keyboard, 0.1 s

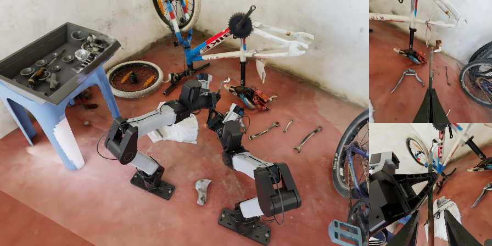R 126 726 752, -23 -2 97, 71 68 19, 44. L 143 692 816, 75 26 61, 64 -48 -59, 4. Camera 983, 0 72 69, 100 1 0

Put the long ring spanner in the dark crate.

R> d10 f2 s1 k1 e1 l1 L> a13 w5 i2 q2 j3 x4
